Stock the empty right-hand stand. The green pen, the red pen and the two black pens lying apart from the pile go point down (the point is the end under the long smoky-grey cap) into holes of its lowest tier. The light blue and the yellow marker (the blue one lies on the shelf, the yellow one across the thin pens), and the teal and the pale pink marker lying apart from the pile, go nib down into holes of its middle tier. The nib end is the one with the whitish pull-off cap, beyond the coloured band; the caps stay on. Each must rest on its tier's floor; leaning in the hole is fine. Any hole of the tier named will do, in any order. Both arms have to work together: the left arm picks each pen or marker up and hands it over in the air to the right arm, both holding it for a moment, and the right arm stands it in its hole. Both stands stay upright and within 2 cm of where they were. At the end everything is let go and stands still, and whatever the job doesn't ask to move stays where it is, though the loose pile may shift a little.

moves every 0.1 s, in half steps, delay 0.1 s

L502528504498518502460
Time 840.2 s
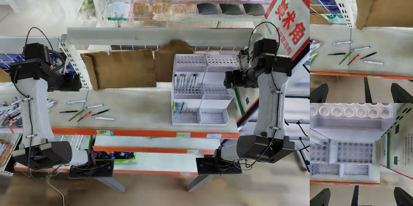C557 R583649367500589546600499501093 L405647365499588548600501501092

L503558508494536505460
L509596513491562507460
L513614517491580507468
L517632517494594505481
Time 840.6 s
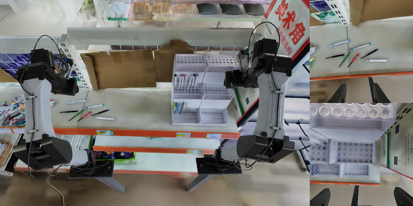C557 R583649367500589546600499501093 L405659367504590543599504484033

L520642520496602502500
L523650518498602496500
L523648518503602490500
L523640516507596485500
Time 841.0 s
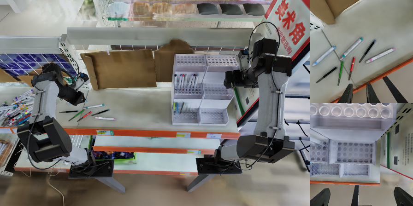C557 R583649367500589546600499501093 L406684370520593531581502441022

L523632514512590479500
L523610512514576479500
L521588512516564479500
L517546507515542483500
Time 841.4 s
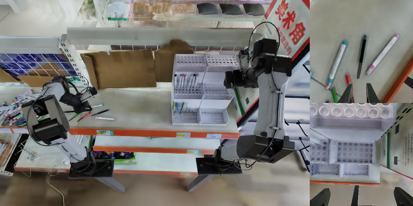C557 R583649367500589546600499501093 L407708373538591517550496413022

L514516505513524487500
L510498505511512491500
L508496505509506493500
L506496504507502493500
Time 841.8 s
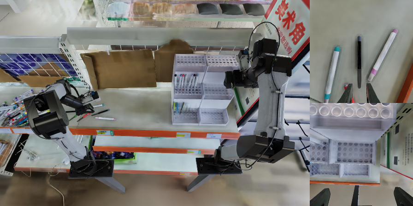C557 R583649367500589546600499501093 L408712373543589515537497407022

L506498504505500492500
L506498502503500492500
L504500500
hold
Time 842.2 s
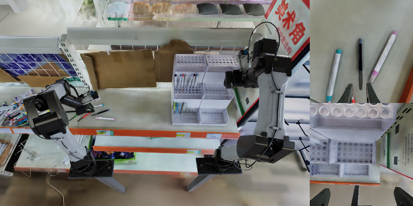C557 R583649367500589546600499501093 L409712373546587517536499407022

hold
hold
hold
hold
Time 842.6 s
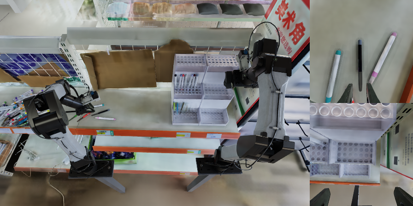C557 R583649367500589546600499501093 L409712373547587517536498407022

L504512502
L508522503
L514528501
L518528502
L518526504
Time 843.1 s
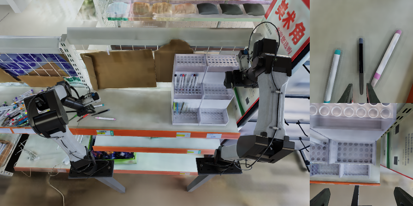C557 R583649367500589546600499501093 L409715374546587518537500407022

L520524504
L518522502
L518520502
L518518502
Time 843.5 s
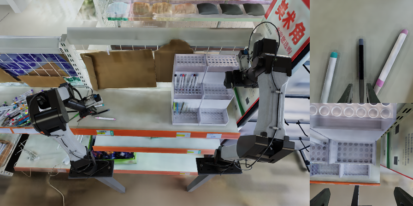C557 R583649367500589546600499501093 L411720374546587518537500407022

L518516502
L516514501
L514512503
L514510503
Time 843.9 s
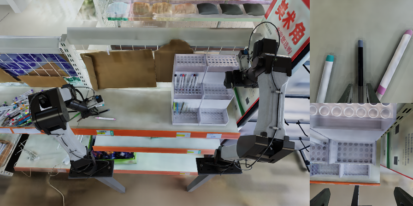C557 R583649367500589546600499501093 L412722375547587518537499407022

L512508501
L512506501
L510502501
L510502501
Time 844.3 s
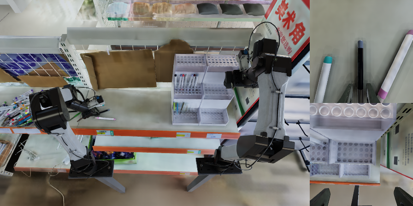C557 R583649367500589546600499501093 L412724375547587518537499407022

L510500501
L510500501
L506500501
hold
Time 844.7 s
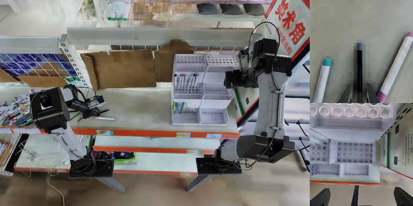C557 R583649367500589546600499501093 L413724375547587517537499407022

hold
hold
L500500500500500502478
L500500500500500502478
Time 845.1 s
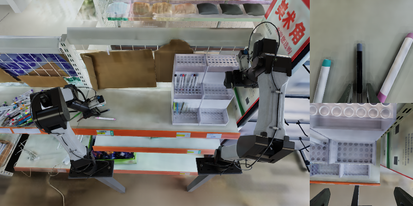C557 R583649367500589546600499501093 L414724375547587517537498407014

L498500500500500502493
L498500500500500502493
L496500500502500502493
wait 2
R474506494502498504460
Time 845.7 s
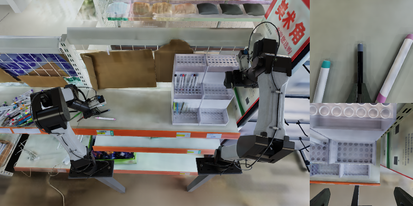C557 R583649367500589546600499501093 L414724375547587517537498407007

R449512488503496510460
R412520476504494518478
R388518468508494523495
R363522462509494531500 L498472500
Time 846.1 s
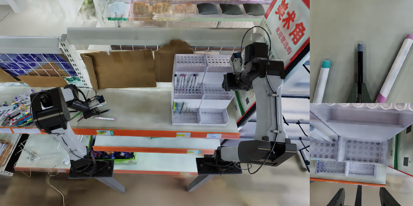C557 R574652366494589546600503507050 L414724375547587517537499407007

R351526459509496537500 L498442500
R347530457506498543500 L508398501508498501493
R347530459502500546500 L515360517524498500493
R349528459500500548500 L549350514547496496493
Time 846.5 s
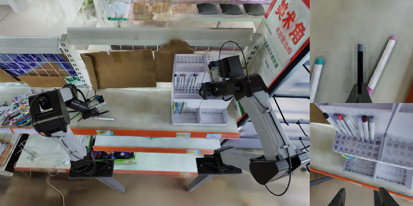C557 R547657361473582551596519521049 L415717371546587514537495407007

R351526463500498548500 L584358501561496491493
R355524464500496550500 L619378470562500475493
R356522468500494550500 L630394453557504465493
R356520470500492552500 L637406445550512454493
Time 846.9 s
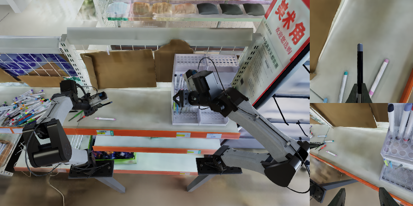C557 R518660356446567551584543533049 L427696370546577545536530412007

R356520472500488552500 L639410442543520447493
R357532480496488546500 L638420437527530442493
R363542486495488538500 L634430435515536443493
R382550500492492523500 L613446441502536450493
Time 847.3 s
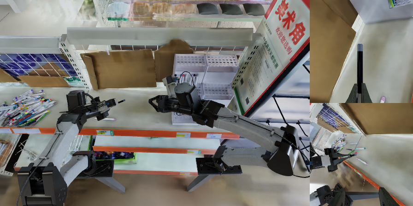C557 R490660353422541547562564546049 L448681363566547558534551421007

R399552511491496513500 L593458446494534457493
R424544520494500505500 L555474463488522471493
R438528523 L530486474487514483493
R460496519499502506500 L513490485491508491493
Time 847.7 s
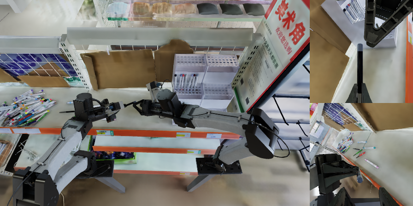C557 R474671355418538543556569546049 L461676357581532549531547417007

R475474512501502508500 L511490489497506494493
R486468505501502508500 L509490491499506494493
R488470503501502508500 L509490491498506496493
R488474503501502508500 L507492493498504496493
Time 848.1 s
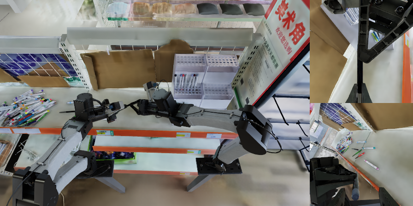C557 R471672357418538543556570545049 L462676357582531547531544416007

R490476503501502506500 L504492494
R490480501 L502494496
R494488501
hold
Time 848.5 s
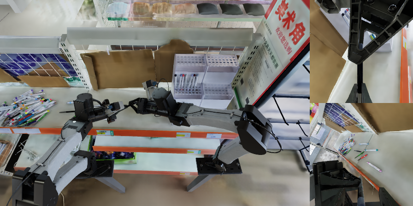C557 R470669357417536543554571545049 L463675356584530546531543415007

hold
hold
hold
hold
R500500498500500500460
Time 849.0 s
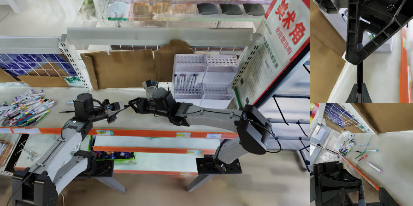C557 R470669357417536544554571545049 L463675356584530546531543415007

R500500498500500500460
R500502498500500500474
R502502500500500500491
R502502500500500500493
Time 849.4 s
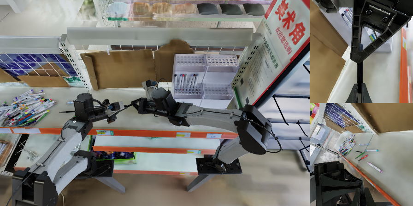C557 R470669357417536544554571545008 L463675356584530546531543415007

R502502500500500500493
R502502500500500500493
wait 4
L500500502500500500525
L500500502500500500525
L500500502500500500517
hold
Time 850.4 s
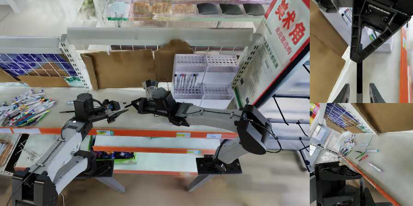C557 R470668357417535544554571545008 L463675356584530546531543415031

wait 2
R532502497497506492494 L469500491
R561498493495512486494 L437502483502498502500
R603486487494522477494 L399508485505484508500
R629466489494530475494 L382508494513474517500
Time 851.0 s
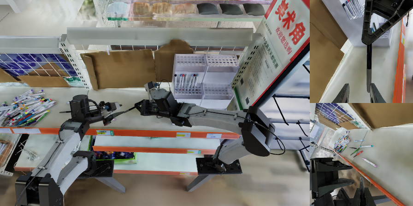C557 R475671355422544544561568541008 L455679354580535548535536414031

R649462495494536471494 L373518511512462527500
R655462499494540471494 L370528523507456535500
R654456503498540474494 L361550530485456535500
R650446507500540476494 L349566533465454533500
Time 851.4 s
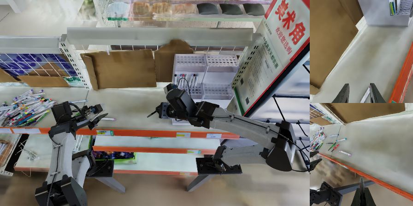C557 R501672350443565549581553524008 L434684355561545565553538424031

R654450509502538476494 L342580535449462528500
R652460511500538476494 L343584529440470523500
R654472511500534474494 L347586525440482519500
R654480511500530474494 L350590521440490517500
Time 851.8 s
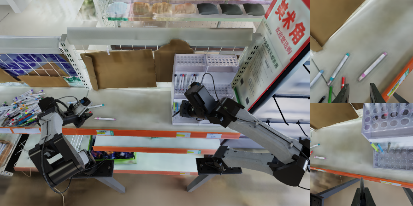C557 R529670349467577555593538502008 L409697361544570556567517428031

R653490513500524472494 L372576515452498516500
R651496513500518472494 L391564511461502515500
R643508512498508474494 L434538500477504512500
R638522510494502473494 L462520497489504509500
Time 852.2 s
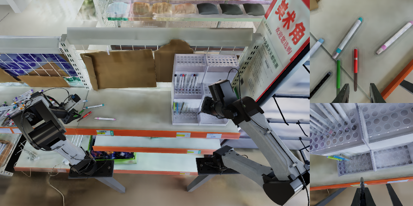C557 R558670353493581558595523479008 L390709365539585536569500428031

R622538504488496475494 L485506493496504506500
R608542507488490477494 L488502495
R590536510490488481494 L490504495
R576540508489488483494 L492504497
